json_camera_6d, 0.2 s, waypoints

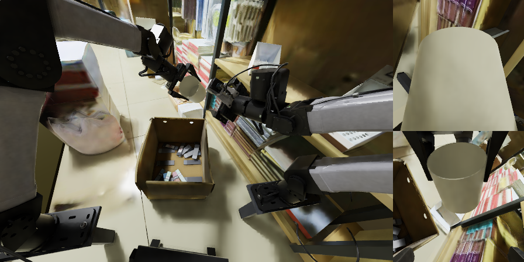R 78 -115 466, -53 -37 77, 50 -86 -7, 91. L -19 -169 520, 75 38 54, 55 -81 -18, 85. Camera 277, 8 -66 -75
{"right": {"position": [0.078, -0.115, 0.466], "rotation": [-0.690, -0.342, -0.637, 0.496, -0.865, -0.074], "gripper": 0.091}, "left": {"position": [-0.019, -0.169, 0.520], "rotation": [-0.372, -0.438, 0.819, 0.551, -0.814, -0.185], "gripper": 0.085}}

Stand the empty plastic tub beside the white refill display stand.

{"right": {"position": [0.061, -0.135, 0.459], "rotation": [-0.666, -0.280, -0.691, 0.469, -0.878, -0.097], "gripper": 0.092}, "left": {"position": [-0.013, -0.173, 0.498], "rotation": [-0.298, -0.279, 0.913, 0.491, -0.865, -0.104], "gripper": 0.044}}
